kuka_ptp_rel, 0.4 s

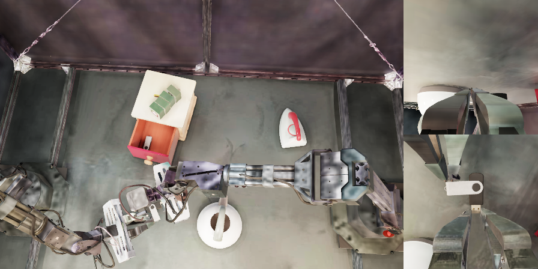R joints -4 34 -14 12 53 -35, 2 90 52, -14 29 -95, 90 43 0, 11. L joints -32 2 56 88 37 48, -52 125 44, 30 -65 -70, 91 42 -1, 0. Camera -161 -22 1037, 34 2 -94, 5 -100 0

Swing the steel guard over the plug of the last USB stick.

R: GRIP(0.0)
L: PTP_REL {A1 2.64, A2 0.18, A3 -0.22, A4 2.10, A5 -1.40, A6 0.16}
